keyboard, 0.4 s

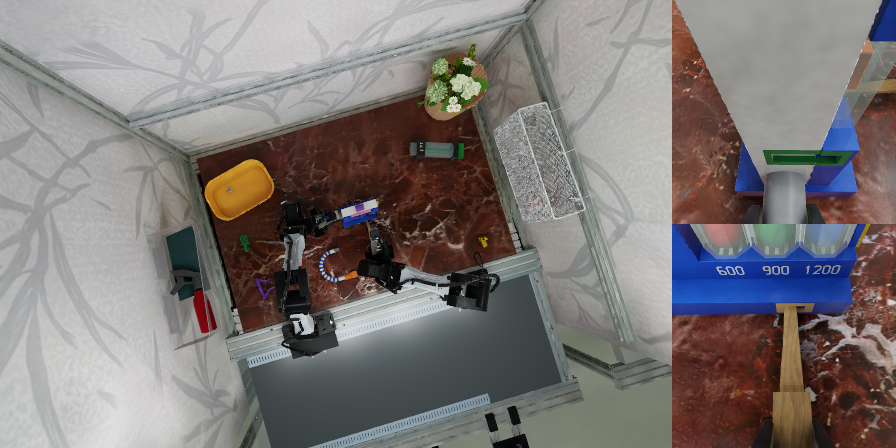R 140 1348 2, -19 75 63, 95 0 30, 19. L -6 1336 91, 83 50 26, 30 -1 -95, 22. Camera 1378, 0 100 5, 100 0 0

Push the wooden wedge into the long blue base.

R> f2 i1 x12 L> w1 x11
